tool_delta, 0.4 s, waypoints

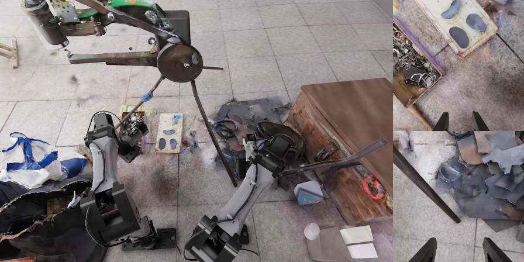R 168 739 319, -11 91 41, 99 8 9, 56. L -254 757 401, 22 91 35, 76 6 -64, 28. Camera 901, -1 84 55, 100 2 0

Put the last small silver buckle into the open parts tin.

R501500500500499500499 L502499500501501500499
